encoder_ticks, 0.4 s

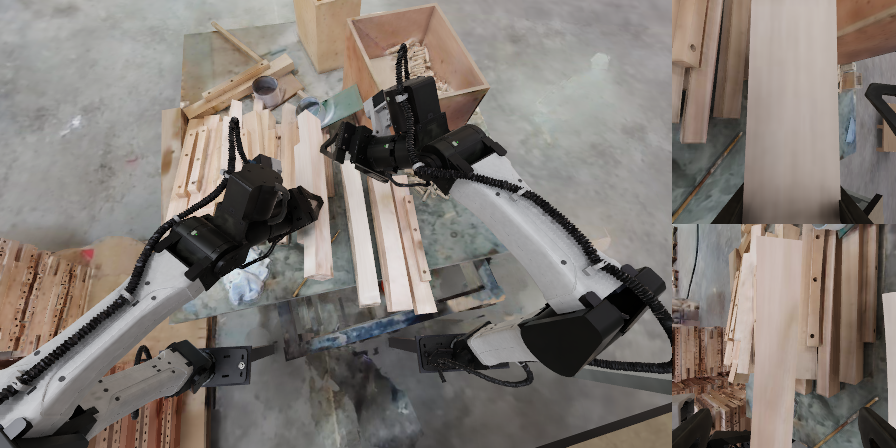R joints 28 97 92 -41 -22 44, 380 -31 258, 40 64 -66, 4 -73 -68, 94. L joints -39 78 63 -27 6 -58, 297 41 214, 51 -54 -66, 9 -74 67, 48. Camera 57 12 735, 36 -4 -93, -5 -100 2
2364,3153,3096,1585,1795,2545,94,1609,2930,2761,1738,2114,1384,48

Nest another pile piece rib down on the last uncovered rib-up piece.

2364,3161,3105,1576,1761,2547,94,1609,2916,2773,1786,2099,1379,5
